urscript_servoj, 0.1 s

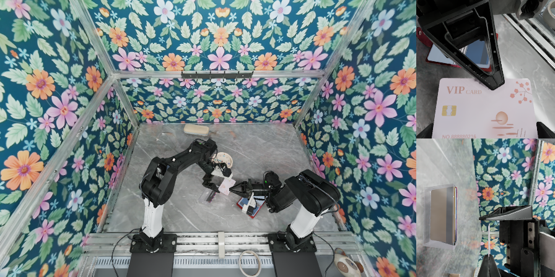R joints 24 101 14 78 -63 -96, 203 -51 122, 4 100 -8, 6 8 100, 0. L joints -34 115 85 -60 48 88, 239 -5 118, -42 -61 -67, -84 54 3, 94. Camera -110 62 911, 62 0 -78, 0 -100 0
servoj([0.4275, 1.7617, 0.2434, 1.3592, -1.1017, -1.6793]) # right
rq_move(254) # right
servoj([-0.5922, 1.9988, 1.4874, -1.0549, 0.8383, 1.5367]) # left
rq_move(3) # left

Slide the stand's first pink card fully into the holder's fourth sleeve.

servoj([0.4275, 1.7617, 0.2434, 1.3580, -1.1017, -1.6794]) # right
rq_move(255) # right
servoj([-0.5926, 1.9631, 1.4685, -1.0362, 0.8311, 1.5242]) # left
rq_move(0) # left
